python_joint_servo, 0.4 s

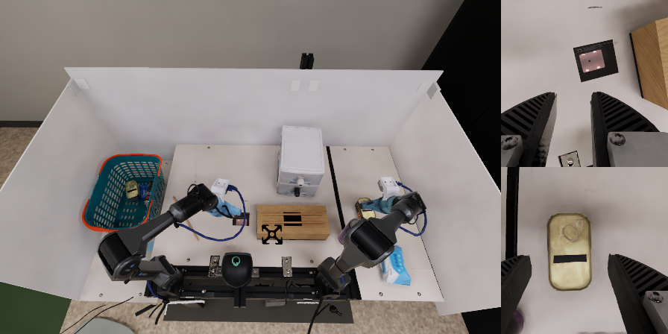R joints -54 87 -60 26 55 -68, 263 -492 248, 41 1 -91, 4 -100 0, 71. L joints -45 75 -57 3 59 -32, 213 92 273, 24 -17 -96, -26 -96 11, 29. Camera -193 -8 1178, 56 1 -83, 1 -100 0
right.servo_j([-0.940, 1.521, -1.045, 0.447, 0.968, -1.181])
right.gripper.move(0.071)
left.servo_j([-0.791, 1.313, -0.992, 0.055, 1.031, -0.561])
left.gripper.move(0.029)

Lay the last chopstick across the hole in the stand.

right.gripper.move(0.072)
left.servo_j([-0.519, 1.173, -0.798, 0.246, 1.045, -0.965])
left.gripper.move(0.030)
